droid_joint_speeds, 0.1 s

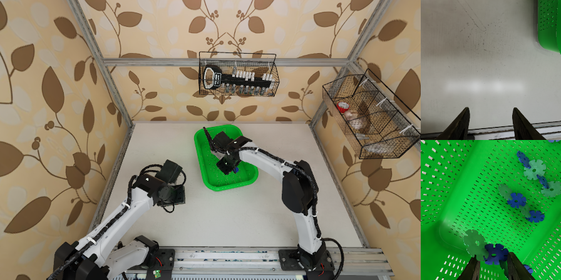R joints 41 122 105 -59 5 -3, 365 -9 93, 23 9 -97, 68 -73 10, 31. L joints -27 62 50 -61 3 -33, 196 199 130, 24 -17 -96, 8 -98 20, 50. Camera -114 63 882, 64 0 -77, 0 -100 0

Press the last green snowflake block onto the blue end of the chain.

[-0.01, 0.09, -0.08, 0.12, 0.02, -0.04, 0.78, 0.00, 0.00, 0.00, 0.00, 0.00, 0.00, 0.47]
